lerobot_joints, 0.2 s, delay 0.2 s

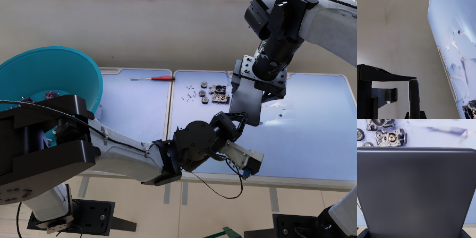R joints 26 106 93 -75 -9 39, 306 -131 145, -3 15 -99, -22 -97 -14, 77. L joints -67 108 42 57 -20 93, 240 -113 139, 67 -73 -15, -3 18 -98, 9. Camera -30 8 618, 47 7 -88, 7 -100 -4
{"right_j1.pos": 25.9, "right_j2.pos": 105.7, "right_j3.pos": 93.5, "right_j4.pos": -75.4, "right_j5.pos": -8.9, "right_j6.pos": 38.8, "right_grip.pos": 83, "left_j1.pos": -67.0, "left_j2.pos": 107.5, "left_j3.pos": 41.5, "left_j4.pos": 56.9, "left_j5.pos": -19.7, "left_j6.pos": 92.7, "left_grip.pos": 9}

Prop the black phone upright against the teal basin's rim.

{"right_j1.pos": 25.9, "right_j2.pos": 105.6, "right_j3.pos": 93.5, "right_j4.pos": -75.4, "right_j5.pos": -8.9, "right_j6.pos": 38.7, "right_grip.pos": 100, "left_j1.pos": -67.0, "left_j2.pos": 107.5, "left_j3.pos": 41.5, "left_j4.pos": 57.0, "left_j5.pos": -19.7, "left_j6.pos": 92.5, "left_grip.pos": 0}
